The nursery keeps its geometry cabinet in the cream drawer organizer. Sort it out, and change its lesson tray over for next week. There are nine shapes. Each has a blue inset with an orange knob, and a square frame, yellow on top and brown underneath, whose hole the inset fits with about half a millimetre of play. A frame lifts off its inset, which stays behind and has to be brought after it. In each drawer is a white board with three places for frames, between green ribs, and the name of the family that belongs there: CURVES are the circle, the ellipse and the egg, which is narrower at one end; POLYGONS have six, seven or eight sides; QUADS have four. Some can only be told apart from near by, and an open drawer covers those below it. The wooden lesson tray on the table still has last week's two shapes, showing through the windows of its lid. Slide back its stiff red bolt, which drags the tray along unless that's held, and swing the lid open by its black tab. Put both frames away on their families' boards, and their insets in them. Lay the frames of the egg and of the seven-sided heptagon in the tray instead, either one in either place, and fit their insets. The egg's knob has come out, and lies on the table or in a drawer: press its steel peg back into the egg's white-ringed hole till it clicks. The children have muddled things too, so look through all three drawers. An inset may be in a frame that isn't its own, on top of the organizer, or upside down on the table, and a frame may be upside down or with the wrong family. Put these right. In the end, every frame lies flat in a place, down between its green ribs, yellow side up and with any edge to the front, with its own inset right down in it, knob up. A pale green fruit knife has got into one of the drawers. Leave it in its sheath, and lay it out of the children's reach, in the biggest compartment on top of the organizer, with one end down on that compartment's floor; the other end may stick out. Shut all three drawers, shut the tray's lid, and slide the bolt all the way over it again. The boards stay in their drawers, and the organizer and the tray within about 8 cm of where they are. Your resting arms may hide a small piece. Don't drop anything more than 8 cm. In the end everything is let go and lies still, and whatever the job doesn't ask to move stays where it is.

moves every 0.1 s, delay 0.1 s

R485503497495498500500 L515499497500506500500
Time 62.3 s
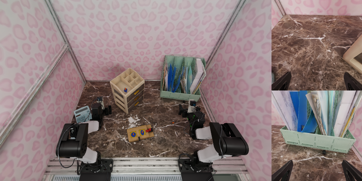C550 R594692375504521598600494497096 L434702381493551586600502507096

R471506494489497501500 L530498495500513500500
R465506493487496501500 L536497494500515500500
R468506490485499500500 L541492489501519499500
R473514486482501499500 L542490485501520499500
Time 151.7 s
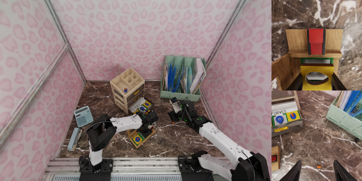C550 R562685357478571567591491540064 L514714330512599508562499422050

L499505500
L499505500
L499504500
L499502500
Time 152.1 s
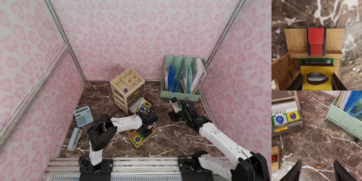C550 R562685357478571567591491540064 L514715330511599508562499422050

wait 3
L500501500
hold
L500502500500500501490
L500503500
L500503500
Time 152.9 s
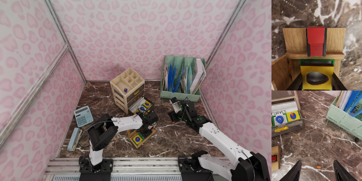C550 R562685357478571567591491540064 L514716330510599507562499422050

L500503501500500501490
L500502501
L501503501
L500503500499500501490
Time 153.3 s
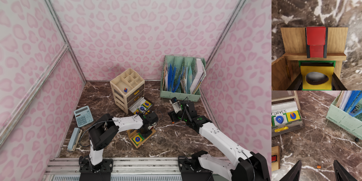C550 R562685357478571567591491540064 L514717330510599507562499422050

L500503500
hold
hold
hold
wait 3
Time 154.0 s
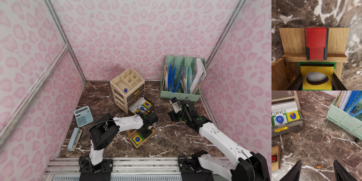C550 R562685357478571567591491540064 L514718330509599507562499422050

hold
hold
R499504498498494496500 L500500500500500501514
R497508495495487492500 L500500500500500500513
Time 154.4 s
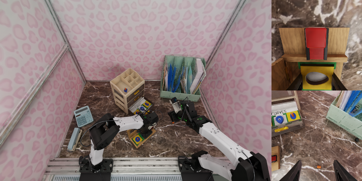C550 R562685357478571567591491541064 L514718330509599506562499422051

R497512493493482488500 L500500500500500500509
R498513491492479487500
R503512490492477487500 L499489500
R506511489492476486500 L499478500
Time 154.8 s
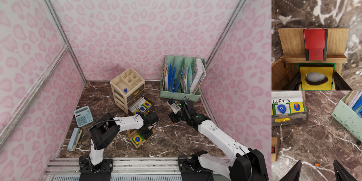C550 R562689356476577559583484554064 L514718330509599506562499422061

R511511488492475486492 L499471500
R514512487491474486492 L502466501
R518512486491474487487 L502465499
R519512485490473487492 L501464497502500497500
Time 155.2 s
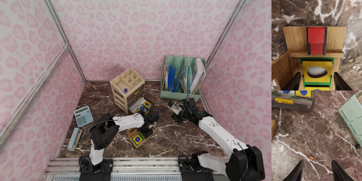C550 R566691354476584549567478571054 L513714330506600504562499422061

R517512484490473488488 L501458495502500496500
R516511483489472488492 L501454493502500495500
R512510484489474489488 L501447491502499493500
R508509485489475491492 L499443487501499492500
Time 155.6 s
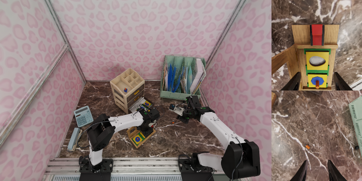C550 R573694352479590537547476585039 L513706329507600505562499422061

R505508486490479493500 L498446485501498492500
R502508487491481494493 L496446483501498491500
R501507487491482494493 L494447481500497490500
R500507488491483494500 L492445481500496488500
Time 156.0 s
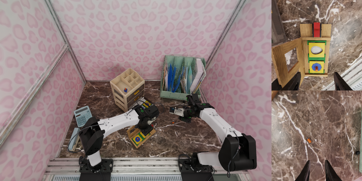C550 R576696351480594528528478594029 L511693327512599507563498423061

R500506489492487495500 L495453484500497489500
R500507490492487494500 L492453489502496488500
R500507490491487493500 L489453494503495488500
R498508491490485492500 L485448497505493486500
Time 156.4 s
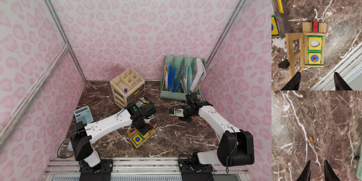C550 R576697351482596522515481597027 L509682325519598509565494424061

R499507491491488493500 L488454499504494487500
R498508490491488493500 L487456506507494487500
R498508489491487493500 L486459512508493488500
R496509490491486492500 L483457518511492488500
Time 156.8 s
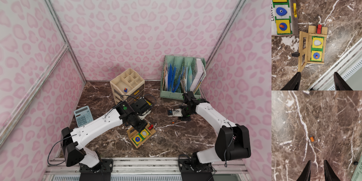C550 R575699351485598516502484599027 L504671327527595515570492429061

R497508490491489493500 L487461514510494489500
R496510490491489492500 L486459516512494490500
R495511491491488492500 L485460520513494491500
R494513491491486491500 L481457526515492492500
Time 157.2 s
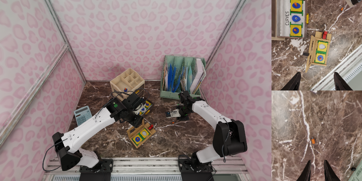C550 R572701352489599511490488599027 L499663332532592524575491434061

R496511490491489492500 L484462521514495493500
R497513490492490492500 L484459519514495492500
R496516490492490492500 L483456518515495491500
R495519491492489492500 L482451521516493490500
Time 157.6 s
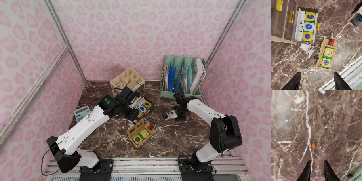C550 R570705352494600507479492597027 L493656340533588535580494440061

R496517492493491493500 L486455516515495491500
R499514494495494495500 L489457511514497491500
R502511495497497496500 L492460507513498491500
R503511494496498497500 L492461505512498491500
